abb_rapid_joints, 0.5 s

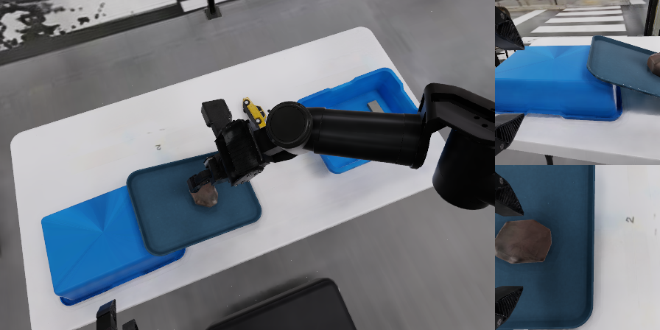R joints -67 -18 88 -71 -136 31 -49, 476 54 99, 15 31 -94, 5 -95 -30, 83. L joints 62 20 2 -139 -74 20 -16, 267 312 142, 82 11 -57, -57 -4 -82, 75. Camera 237 48 817, 33 -12 -94, -35 -94 0
T_ROB_R: MoveAbsJ [-66.8,-18.0,87.9,-71.0,-136.4,30.7,-48.6], vmax, fine, tool0;
T_ROB_R: g_MoveTo 82.7;
T_ROB_L: MoveAbsJ [61.8,19.9,2.2,-139.2,-74.4,19.7,-16.3], vmax, fine, tool0;
T_ROB_L: g_MoveTo 74.6;

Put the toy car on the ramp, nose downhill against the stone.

T_ROB_R: MoveAbsJ [-67.9,-23.7,87.7,-75.6,-128.2,29.9,-47.6], vmax, fine, tool0;
T_ROB_R: g_MoveTo 76.3;
